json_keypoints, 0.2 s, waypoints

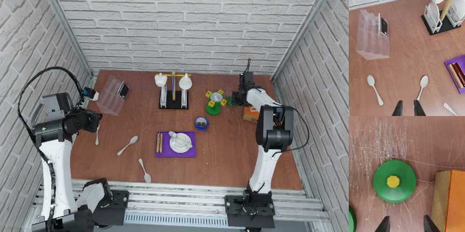R 507 -315 72, 46 -10 -88, -13 -99 4, 39. L 250 312 289, 68 -20 -70, -29 -96 -1, 14. Camera -150 -5 932, 54 3 -84, 4 -100 -1
{"right": {"points": [451.1, -302.5, 178.1, 510.5, -285.4, 71.1, 502.6, -343.7, 73.6]}, "left": {"points": [168.3, 336.9, 372.9, 245.4, 296.2, 288.7, 255.3, 328.6, 288.9]}}

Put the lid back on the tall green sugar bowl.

{"right": {"points": [470.3, -303.8, 177.6, 529.4, -273.4, 73.4, 529.9, -332.3, 73.2]}, "left": {"points": [168.3, 336.8, 372.8, 245.4, 296.1, 288.6, 255.3, 328.6, 288.9]}}
